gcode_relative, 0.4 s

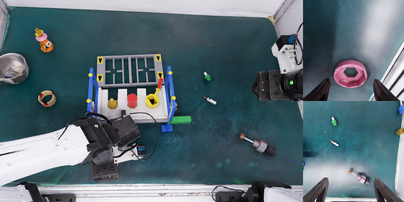R 271 -318 225, 40 0 -92, 0 -100 0, 76. L 121 118 29, 0 0 -100, -99 -17 0, 66. Camera -14 21 724, 44 -5 -90, -2 -100 5

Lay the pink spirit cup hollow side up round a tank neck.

T1 G91 G1 X0.0 Y0.0 Z0.0 A0.0 B0.0 C0.0 S75.9
T2 G91 G1 X0.4 Y-0.1 Z-6.8 A0.0 B0.0 C0.0 S66.5
